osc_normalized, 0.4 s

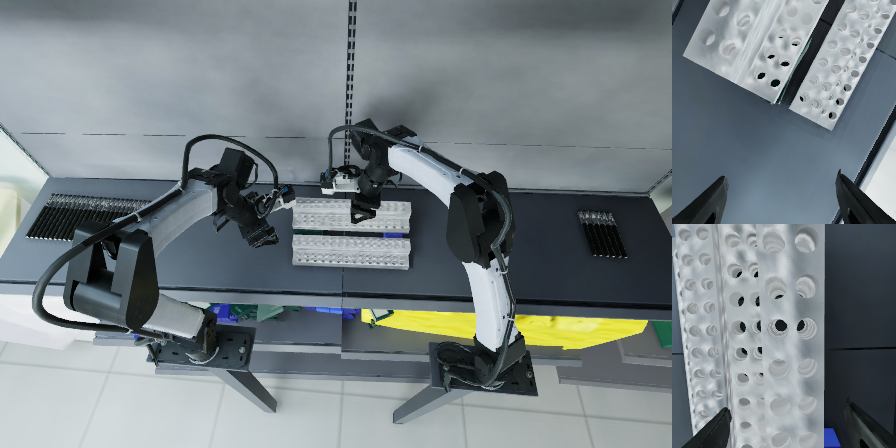R 357 -3 97, -1 30 -95, 100 4 0, 75. L 270 201 107, 22 -36 -91, -87 -49 -1, 74. Camera -187 13 855, 54 3 -84, 8 -100 2

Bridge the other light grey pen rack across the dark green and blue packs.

[-0.012, -0.046, 0.292, 0.021, -0.001, -0.048, -0.65, 0.000, 0.000, 0.000, 0.000, 0.000, 0.000, -0.64]
